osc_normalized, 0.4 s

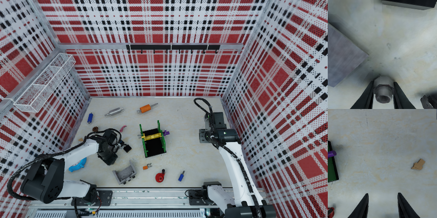R 255 -296 203, 50 1 -87, 1 -100 0, 43. L 192 246 15, 1 1 -100, -59 -81 -2, 27. Camera -124 -71 879, 65 0 -76, 0 -100 0

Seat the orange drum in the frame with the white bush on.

[0.085, 0.288, 0.066, 0.333, 0.146, -0.023, 0.07, 0.046, -0.058, 0.281, -0.063, -0.142, -0.152, 1.00]
